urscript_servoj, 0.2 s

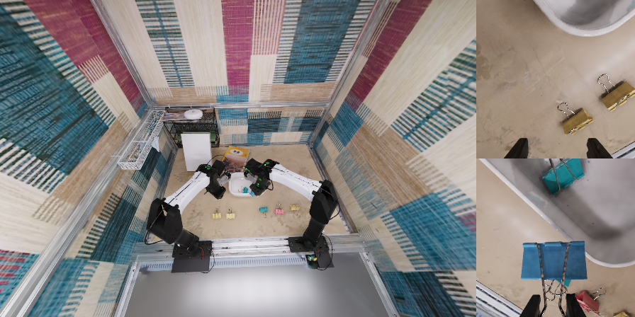R joints 44 102 89 -72 -4 4, 246 -55 142, 0 11 -99, 65 -76 -8, 19. L joints -27 88 70 -67 3 14, 251 169 130, 4 -7 -100, -66 -75 3, 45. Camera -111 51 901, 63 -1 -78, -4 -100 -2
servoj([0.7682, 1.7884, 1.5580, -1.2560, -0.0627, 0.0627]) # right
rq_move(200) # right
servoj([-0.4671, 1.5304, 1.2254, -1.1695, 0.0460, 0.2496]) # left
rq_move(126) # left

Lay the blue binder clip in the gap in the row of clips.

servoj([0.9387, 1.6579, 1.4023, -1.1458, 0.0769, 0.7415]) # right
rq_move(236) # right
servoj([-0.4283, 1.6355, 1.3539, -1.1584, 0.2052, 0.7607]) # left
rq_move(123) # left
